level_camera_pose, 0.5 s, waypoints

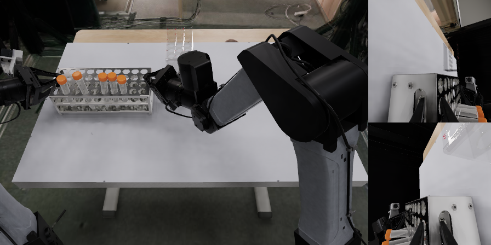R -86 500 489, -70 31 64, 40 92 -1, 22. L -324 499 485, 67 36 65, 46 -89 1, 22. Camera 570, 0 82 58, 100 0 0
R479625372430531564540592499022 L419625371567536565546411501022

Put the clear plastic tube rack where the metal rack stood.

R483620375427526563535594501031 L414619371565532569546411499031
